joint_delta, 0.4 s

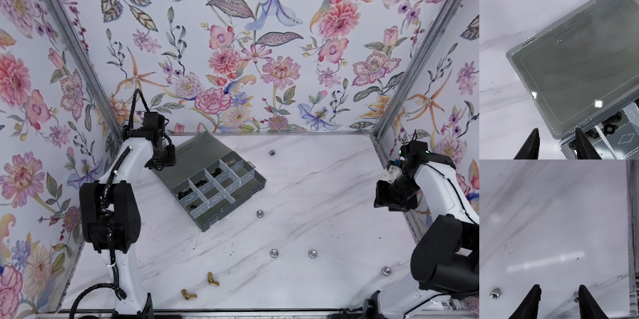R joints -18 93 78 -67 -2 -3, 303 -396 138, 13 0 -99, -26 -97 -3, 40. L joints -2 116 100 -50 -3 -9, 486 303 135, 42 6 -90, 14 -99 1, 38. Camera -124 40 870, 64 0 -76, -1 -100 -1

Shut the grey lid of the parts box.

R500500500500500500499 L562757794382428261484
